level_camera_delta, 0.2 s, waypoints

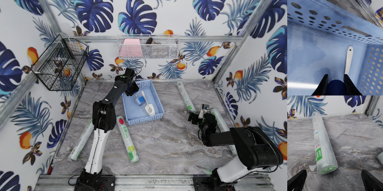R 369 746 453, 10 40 91, 99 4 -13, 94. L -65 733 629, 24 89 40, 80 -41 43, 28. Camera 808, 0 78 63, 100 0 0

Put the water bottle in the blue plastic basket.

R500500500500500500501 L496511490493500502472
